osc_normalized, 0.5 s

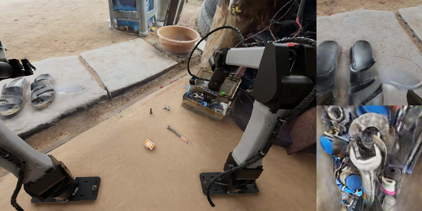R 367 -287 58, 4 2 -100, 84 -55 2, 13. L 423 565 173, 78 20 -59, 30 -95 7, 93. Camera -93 8 541, 65 -7 -75, -4 -100 5

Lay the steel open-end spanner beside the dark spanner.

[-0.086, 0.058, 0.198, -0.007, -0.005, -0.004, 0.84, 0.000, 0.000, 0.000, 0.000, 0.000, 0.000, -1.00]
